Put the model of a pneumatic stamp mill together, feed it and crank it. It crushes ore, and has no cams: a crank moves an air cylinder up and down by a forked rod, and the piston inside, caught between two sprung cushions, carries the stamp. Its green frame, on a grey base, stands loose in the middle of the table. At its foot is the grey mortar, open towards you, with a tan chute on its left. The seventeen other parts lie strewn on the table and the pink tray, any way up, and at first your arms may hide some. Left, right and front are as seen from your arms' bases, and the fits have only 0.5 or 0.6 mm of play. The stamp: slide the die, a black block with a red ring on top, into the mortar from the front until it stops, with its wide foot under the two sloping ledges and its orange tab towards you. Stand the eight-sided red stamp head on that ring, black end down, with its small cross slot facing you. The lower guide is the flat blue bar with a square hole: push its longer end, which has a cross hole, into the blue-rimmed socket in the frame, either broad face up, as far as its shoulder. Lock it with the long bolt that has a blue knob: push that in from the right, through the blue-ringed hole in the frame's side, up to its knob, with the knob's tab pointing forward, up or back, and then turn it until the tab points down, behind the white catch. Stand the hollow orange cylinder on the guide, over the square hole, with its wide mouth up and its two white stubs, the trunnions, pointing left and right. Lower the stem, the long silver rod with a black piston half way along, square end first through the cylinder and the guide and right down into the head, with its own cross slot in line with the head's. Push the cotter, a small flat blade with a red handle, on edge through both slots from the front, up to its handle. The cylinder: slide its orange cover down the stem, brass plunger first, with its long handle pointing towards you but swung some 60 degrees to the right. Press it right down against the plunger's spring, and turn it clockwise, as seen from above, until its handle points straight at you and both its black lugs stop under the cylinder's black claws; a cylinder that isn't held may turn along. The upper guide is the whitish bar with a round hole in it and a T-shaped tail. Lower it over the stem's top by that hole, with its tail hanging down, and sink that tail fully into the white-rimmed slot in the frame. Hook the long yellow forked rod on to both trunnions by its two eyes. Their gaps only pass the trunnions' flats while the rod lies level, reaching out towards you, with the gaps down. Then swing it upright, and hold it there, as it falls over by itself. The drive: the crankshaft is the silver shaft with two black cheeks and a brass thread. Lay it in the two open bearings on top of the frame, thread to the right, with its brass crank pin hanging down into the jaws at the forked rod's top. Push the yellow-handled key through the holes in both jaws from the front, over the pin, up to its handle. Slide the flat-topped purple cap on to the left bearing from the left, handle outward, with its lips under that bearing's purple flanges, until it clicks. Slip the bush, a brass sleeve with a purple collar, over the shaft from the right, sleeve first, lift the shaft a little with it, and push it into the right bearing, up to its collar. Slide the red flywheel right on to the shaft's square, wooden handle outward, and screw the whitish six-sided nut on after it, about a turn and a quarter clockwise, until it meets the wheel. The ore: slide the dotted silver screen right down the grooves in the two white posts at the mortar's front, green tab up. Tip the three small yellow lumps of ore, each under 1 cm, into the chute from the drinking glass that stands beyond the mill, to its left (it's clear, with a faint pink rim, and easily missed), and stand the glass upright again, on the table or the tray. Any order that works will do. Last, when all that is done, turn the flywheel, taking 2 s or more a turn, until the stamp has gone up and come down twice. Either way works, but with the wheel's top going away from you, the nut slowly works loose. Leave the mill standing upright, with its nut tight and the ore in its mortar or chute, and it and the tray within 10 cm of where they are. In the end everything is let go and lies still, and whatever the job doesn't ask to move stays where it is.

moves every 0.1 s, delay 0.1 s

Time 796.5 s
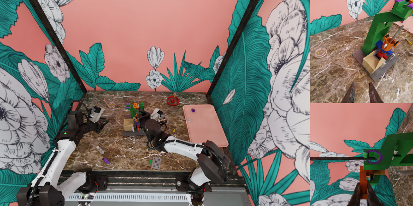C551 R478655366455505589507600498011 L428675354550557565582492444023

R499488501503498502490 L456500486479479512500
R498490501502498501490 L459502486480480511500
R499493501 L463504487481482510500
R498494500 L470507488484485508500
R498494500 L474505490487487507500
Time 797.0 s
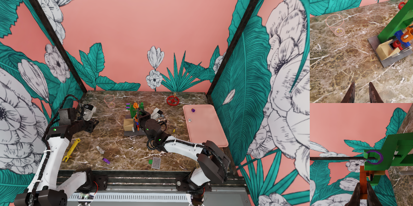C551 R478655366455505589507600498011 L416672351529574561593493464023

R498494501 L477502492489489506500
R499494501 L479500494491490506500
R498495501 L481498496493492505500
R498495500 L483499497494492505500
R498495500 L483498498494493505500
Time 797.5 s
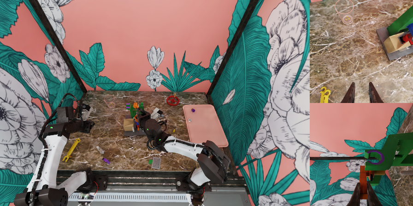C551 R478655366455504589506600498011 L411673348519581555596495474023

R499495501 L484497498494493505500
R498495500 L486496500496495504500
R498495500 L490496500498497504500
R499495500 L492498501499498503500
R499495501 L493498502499498503500
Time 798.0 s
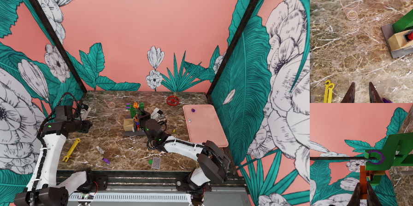C551 R478655366455504589506600498011 L409672347514584553598497478023

R498495501 L493497503500498503500
R498495500 L493497503500498503500
R498495500 L493497503500498503500
R499495501 L494497503500498502500
R499495500 L494497503500498502500
R498495500 L494497503
R498495500 L494497503
R498495500 L494497503
R498495500 L494497503
R498495500 L495498502
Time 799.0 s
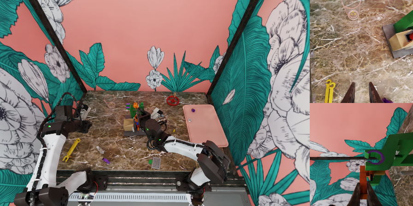C551 R478655366455504589506600498011 L408672347513584553598498479023

R499495501 L497500501
R499496501 L498500501
R500496501
R500496500
R500497500
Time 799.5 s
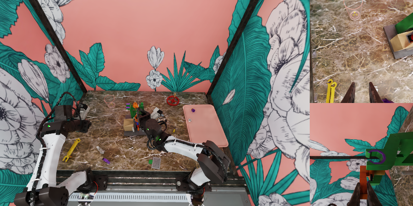C551 R478655366454504589506600499011 L407672348512584553598499480023

R500497501
R500497501
R500497501
R500497501
R500497501
R500497500
R500497500
R500497500
R500497500
R500497500
R500497500
R500497500
R500497500
R500498500 L506502502503504499500
R500498500 L512504505506507498500
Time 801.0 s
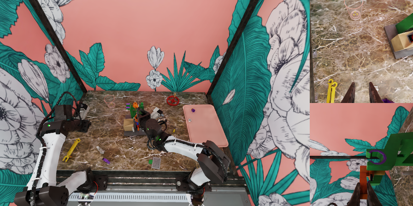C551 R478654366454503589506600499011 L407672348512584553598499480023

R500497500 L520507508509512495500
R500498500 L528510509512515492500
R500497500 L534509511514518490500
R500497500 L539508513517520489500
R500497500 L541505515519522488500
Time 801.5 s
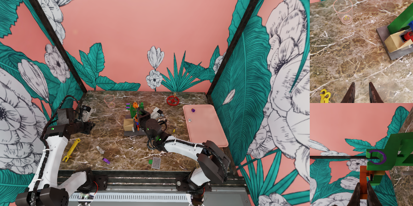C551 R478654366454503589506600499011 L412676349522579557595496469023

R500498500 L542504516520523487500
R500498500 L542506517519523487500
R500497500 L542510517518523486500
R500498500 L542509515517523486500
R500498500 L542508514517522485500
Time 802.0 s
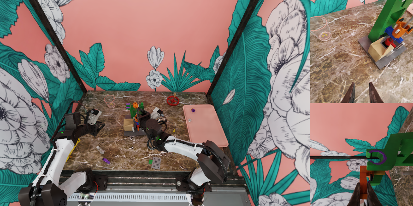C551 R478654366454503589506600499011 L424683352546565560584489447023

R500497500 L541502512519521485500
R500498500 L541499511520521485500
R500498500 L539498511520521485500
R500498500 L539498510520521485500
R500498500 L538498508520521485500
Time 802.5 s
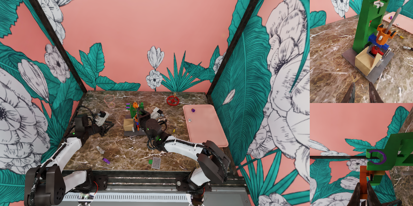C551 R478654366454503589506600499011 L435689356567548556569487428023

R500498500 L538497506520522486500
R500498500 L536494505520520487500
R500498500 L534493502519519488500
R500498500 L531485504519516489500
R500498500 L527479506518514491500
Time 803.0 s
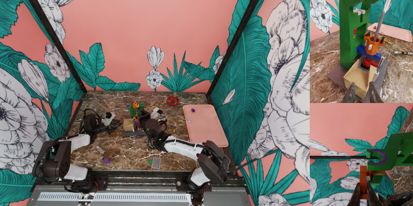C551 R478654366454503589506600499011 L446694361583530547551492414023

L522477505516510493500
L519477507514506495500
L517482507510503497500
L515489507507501498500
L512493508504499499500
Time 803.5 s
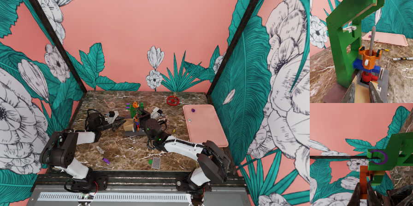C551 R478654366454503589506600500011 L452690364588519543544501410023

L508498503
L506500498501500499500
L505503495500501499500
L506505492498502499500
L505506492498502499500
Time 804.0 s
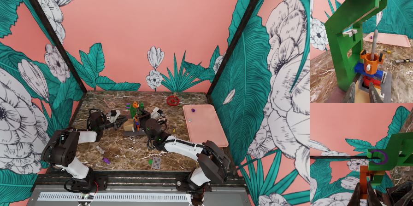C551 R478654366454503589506600500011 L454690366588518545545503411023

L505505492
L504505492
L504505493
L504505493
L504505493
L504505493
L504505493
L503504493
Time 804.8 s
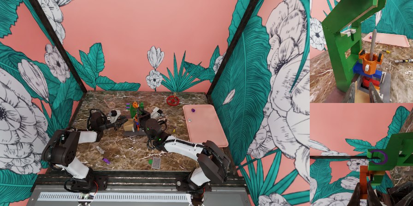C551 R478654366454503589506600500011 L455690366588518544544502410023

L502504494
L502503494
L502503494
L501503494
L502503494
L502503494
L502503494
L502503494
L502503495
L501502496
L501500498
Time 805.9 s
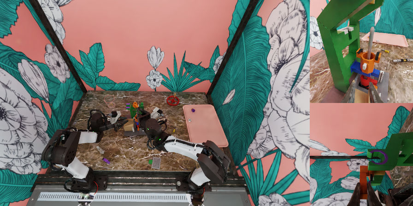C551 R478654366454503589506600500011 L455691364588519543544501410023

hold
hold
hold
hold
hold
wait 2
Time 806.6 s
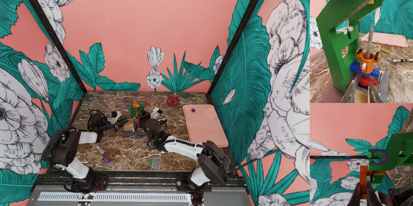C551 R478654366454503589506600500011 L455691364588518543544501410023

hold
R500505500
R501511499
R502512498501500501490
R503515497501500501490
R503521497
R502524497
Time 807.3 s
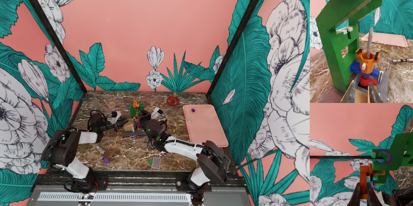C551 R479653366454499589502600503011 L455691364588518543544501410023

R501523498499500498490
R500525499
R499527499498500497490
R498529500497500496490
R498532500496500496490
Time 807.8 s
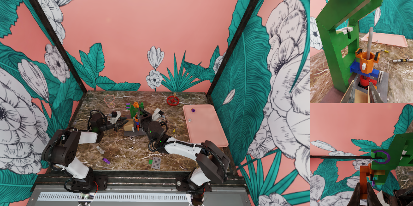C551 R480653365454495589499600505011 L455691364588518543544501410023

R498532500496500495490
R499530500496500495490
R498528500496500496490
R498527500496500496490
R498527500496500495490
